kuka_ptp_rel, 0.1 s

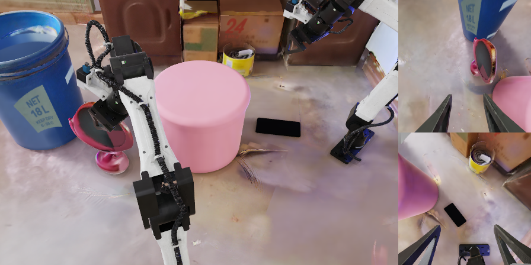R joints 15 77 98 -83 9 15, 275 -350 305, 48 -3 -88, -3 -100 1, 94. L joints -25 109 131 -84 -26 -34, 410 285 313, 57 22 -80, 28 -96 -6, 53. Camera -153 517 865, 49 -48 -73, -70 -71 0

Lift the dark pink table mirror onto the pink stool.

L: PTP_REL {A1 -1.52, A2 2.87, A3 2.57, A4 0.27, A5 -2.71, A6 -2.10}
L: GRIP(52.0)
